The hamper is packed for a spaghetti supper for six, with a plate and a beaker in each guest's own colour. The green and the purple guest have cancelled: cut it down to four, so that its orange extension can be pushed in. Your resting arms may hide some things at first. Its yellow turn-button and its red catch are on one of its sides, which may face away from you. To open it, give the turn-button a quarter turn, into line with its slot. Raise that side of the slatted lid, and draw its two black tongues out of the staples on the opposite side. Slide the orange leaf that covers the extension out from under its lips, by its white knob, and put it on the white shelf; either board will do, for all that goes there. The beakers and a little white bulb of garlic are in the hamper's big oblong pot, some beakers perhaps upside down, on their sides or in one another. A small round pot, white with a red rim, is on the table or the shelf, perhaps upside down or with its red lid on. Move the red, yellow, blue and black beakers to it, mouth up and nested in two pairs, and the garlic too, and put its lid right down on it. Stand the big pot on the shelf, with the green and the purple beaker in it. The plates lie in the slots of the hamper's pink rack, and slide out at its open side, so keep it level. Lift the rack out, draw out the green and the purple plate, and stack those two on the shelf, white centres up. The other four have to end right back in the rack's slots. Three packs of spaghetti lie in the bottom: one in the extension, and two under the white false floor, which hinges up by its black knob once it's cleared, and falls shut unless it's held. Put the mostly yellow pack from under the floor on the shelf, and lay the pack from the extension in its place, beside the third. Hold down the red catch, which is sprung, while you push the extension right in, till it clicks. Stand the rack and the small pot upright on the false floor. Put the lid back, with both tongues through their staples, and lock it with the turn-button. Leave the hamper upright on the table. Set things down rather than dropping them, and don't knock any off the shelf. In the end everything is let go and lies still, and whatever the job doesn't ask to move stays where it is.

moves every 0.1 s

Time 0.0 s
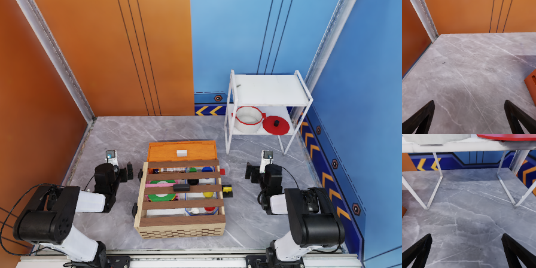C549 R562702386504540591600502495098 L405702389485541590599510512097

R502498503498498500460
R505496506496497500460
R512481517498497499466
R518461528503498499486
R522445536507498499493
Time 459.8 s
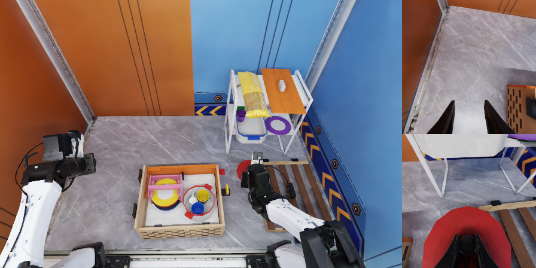C549 R550695375510552585599500488021 L396664366490577562599500517040

R492463491507522502500
R487461500507523503500
R484458503508523503500
R483460501508523503500
R481463494507521501500
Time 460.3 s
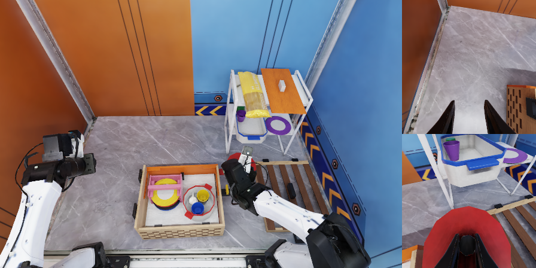C549 R537682375524545586595506470021 L396664366490577562599500517040

R480467488505520500500
R480472482503516499500
R481477477502513498500
R494485478501511496500
R495490475499508495500
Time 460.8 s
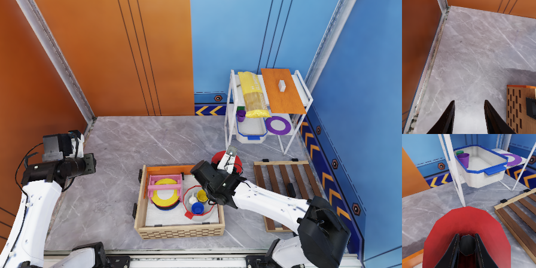C549 R523674370531543585591511461021 L396664366490577562599500517040

R494492471497505494500
R494491475498503494500
R493493472497502494500
R494496470496502493500
R497495474497501493500
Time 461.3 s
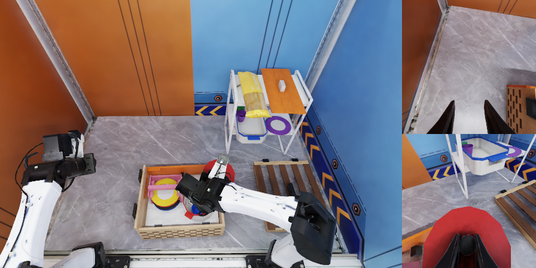C549 R514675360529547583592509462021 L396664366490577562599500517040

R494494472498500493500
R494492470498501492500
R497491477499501492500
R495492476498500492500
R498493475497500492500
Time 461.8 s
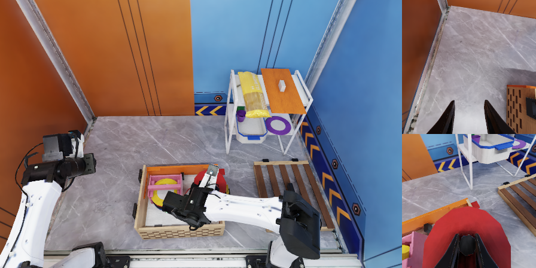C549 R505676350527549583593508465021 L396664366490577562599500517040

R493493474496499491500
R490495472496498492500
R495496475496499491500
R498496477496500491500
R500495480497500491500
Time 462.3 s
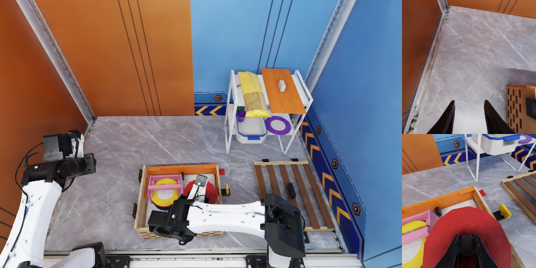C549 R496677341523551583595506469021 L396664366490577562599500517040

R501494482497500491500
R504493484497500490500
R504492486498500490500
R505492487498499490500
R506493489498499490500
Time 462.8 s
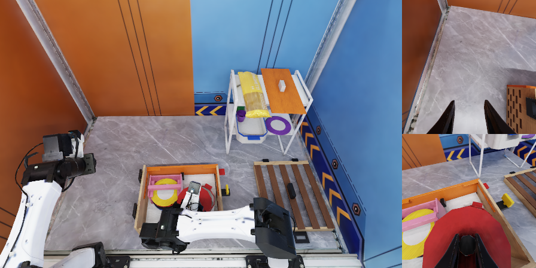C549 R491677335522553582596505471021 L396664366490577562599500517040

R509492493498500490500
R509492494498500490500
R508492494498500490500
R508493494499499490500
R507493494499499491500
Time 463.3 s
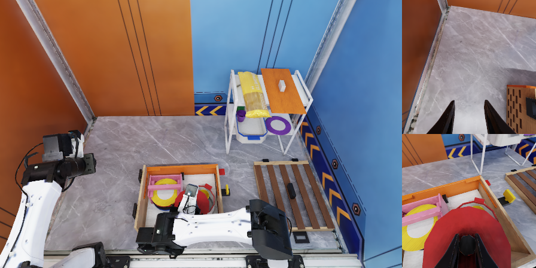C549 R489678333521554582596505472021 L396664366490577562599500517040

R507493495499499491500
R508492496499499491500
R509492497499499491500
R511492498499500491500
R511492499499500491500
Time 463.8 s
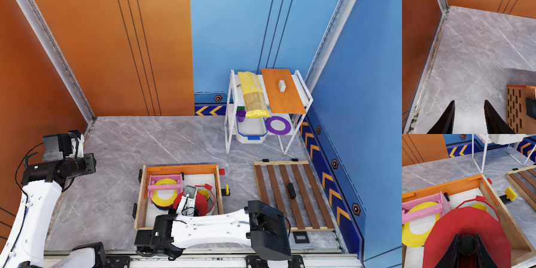C549 R488678332520554582596505473021 L396664366490577562599500517040

R512491499500500491500
R512492499500500490500
R512492499500500491500
R511494499500500491500
R510495500500500493500
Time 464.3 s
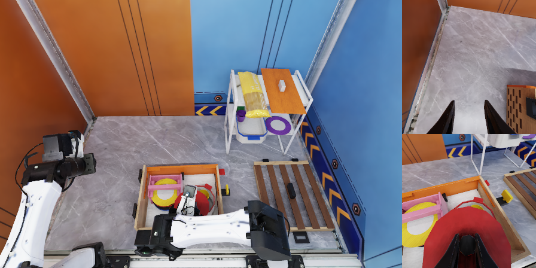C549 R490677332523554581596501473021 L396664366490577562599500517040

R508497500500500494500
R505498500500500497500
R502499500
hold
hold
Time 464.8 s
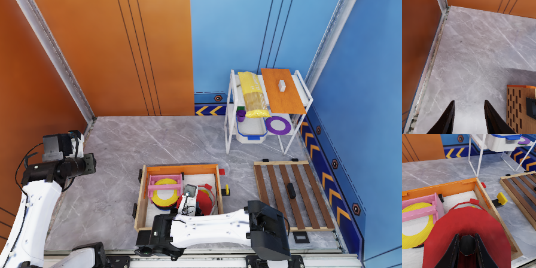C549 R491676332525553581596497473021 L396664366490577562599500517040

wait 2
R496506509500499501500
R494512517500497503500
R496516523501497502500
R501517526
R502510524502498501500
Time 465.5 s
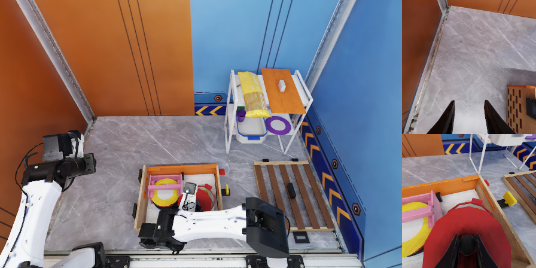C549 R491683337525554580596495473021 L396664366490577562599500517040

R502505522503498502500
R502502519503498503500
R502502517504499503500
R501503514504499504500
R501503511504500504500
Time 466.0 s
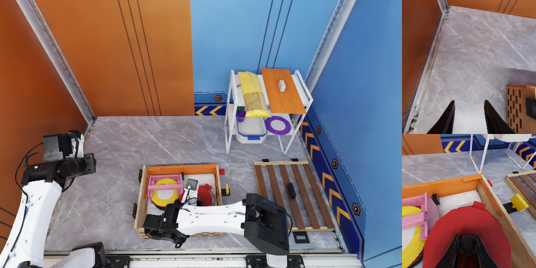C549 R492686341525555580596495473021 L396664366490577562599500517040

R501501509504500504500
R502500507504500503500
R503501506503500502500
R503500506503500501500
R505501506503500500500
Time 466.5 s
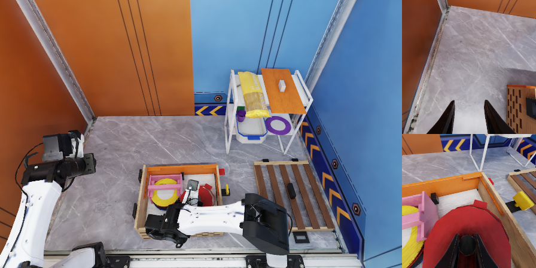C549 R493689342525555580596496473021 L396664366490577562599500517040

R506502505502499499500
R507502505
R505500505
R505500504
R505500504
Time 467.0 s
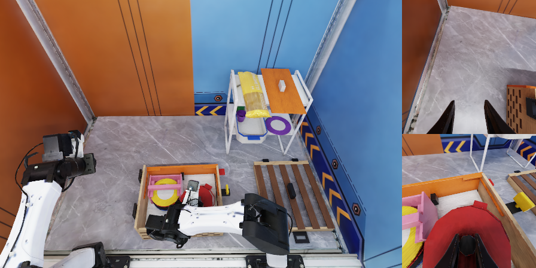C549 R493689342525553581596496473021 L396664366490577562599500517040

R505500504
R505500503
R505500503
R504500502
R502500501
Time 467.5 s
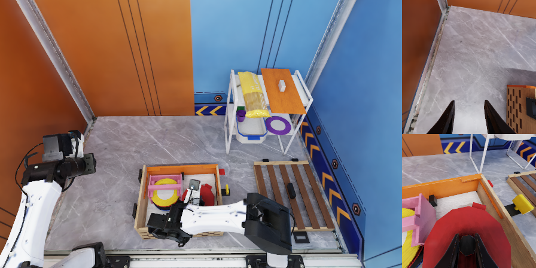C549 R494689343524553581596496473021 L396664366490577562599500517040

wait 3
R501500500
R502500501500501500500
R503500501
R504500501
R502499501
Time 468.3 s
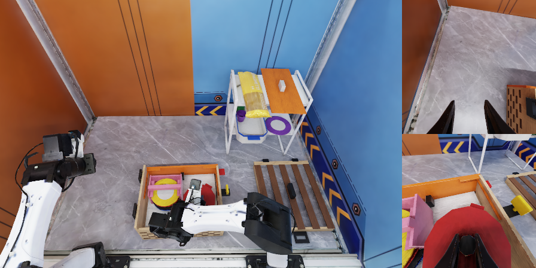C549 R495690344526553581596495473021 L396664366490577562599500517040

R500498500
R499498500
R499498500
R499498500
R499498500
R499498500
R498498500
R498498500
R498498500
R498498500
R498498500
R498498500
R498499500
R498500500500501500500
R498501500
R498502500
R498504500500500499500
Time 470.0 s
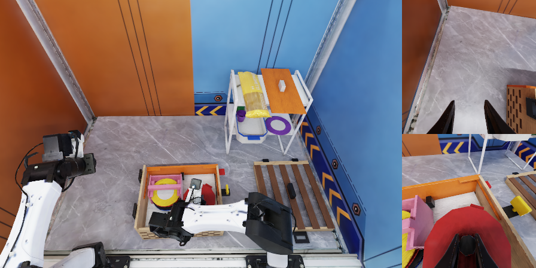C549 R495689344525553581596496473021 L396664366490577562599500517040

R498504500
R498504500
R498504500
R498504500
R498504500
R498504500
R498504500
R498503500
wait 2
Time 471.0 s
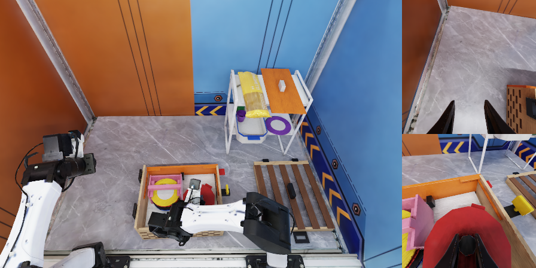C549 R495690344526553581596495473021 L396664366490577562599500517040

hold
hold
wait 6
R501501500500500499516
R501501500500500499516
R501500499500500499511
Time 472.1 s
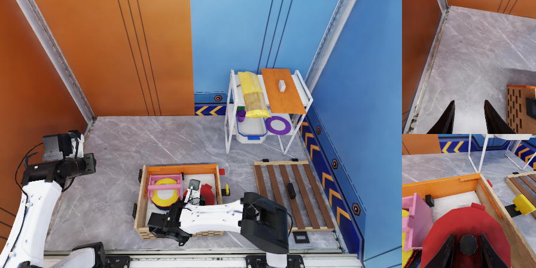C549 R495691344526552581596494473035 L396664366490577562599500517040

R501497499
R501497500
R501497500
R501497500
R500497500
R500497500
R500497500
R500497500
R500497500
R500497500
R500498500
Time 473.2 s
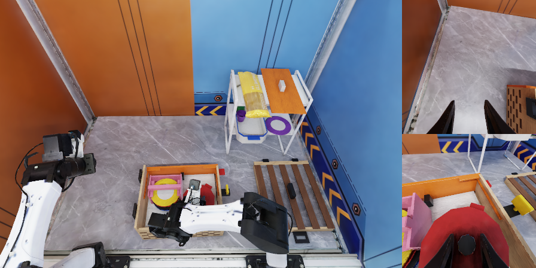C549 R495691344527552581596493472036 L396664366490577562599500517040

hold
hold
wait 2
R499490500501500504500
R499480501502500508500
R500465501503500514500
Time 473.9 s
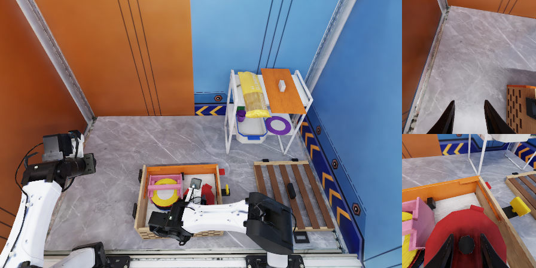C549 R495687344524553582596499472036 L396664366490577562599500517040

R500455501504499518500
R513468505500495513500
R525486509497490507500
R524503509495490500500
R524511508494489496500
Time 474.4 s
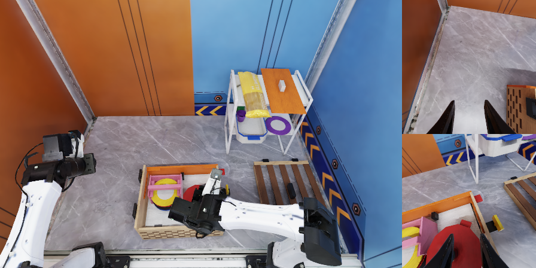C549 R506675346514554583596513476036 L396664366490577562599500517040

R519511507494488496500
R527513507494488496500
R531509508495488497500
R528507509495486497500
R525508508495485497500
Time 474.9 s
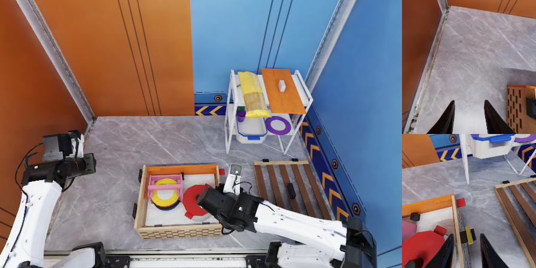C549 R524677348510558581598508482036 L396664366490577562599500517040

R523509509496484497500
R523510510496483497500
R519509510497482498500
R517508512498481498500
R515507513500480499500
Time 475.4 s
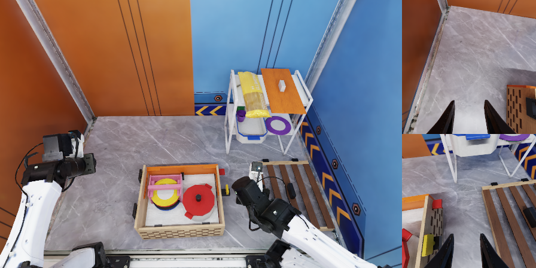C549 R542680350507562579599504488036 L396664366490577562599500517040

R514507514501480499500
R514506516502481500500
R513504518504481500500
R514504519505482500500
R515502519506483499500
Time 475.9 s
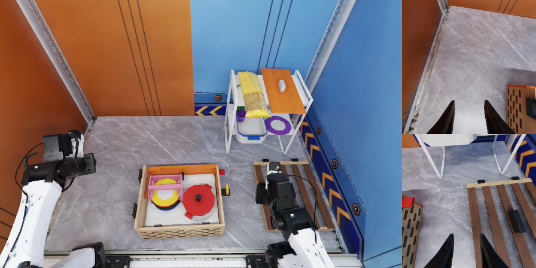C549 R559686352505565576600502491036 L396664366490577562599500517040

R516500520508484499500
R512497521508485499500
R514500521507486498500
R518501521507487497500
R511498519508487498500
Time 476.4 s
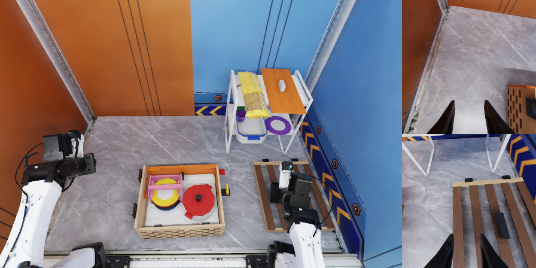C549 R570690354505567574600501492036 L396664366490577562599500517040

R512498518508488498500
R512497519508488497500
R517499519507489497500
R519500518507490497500
R515498518508489498500
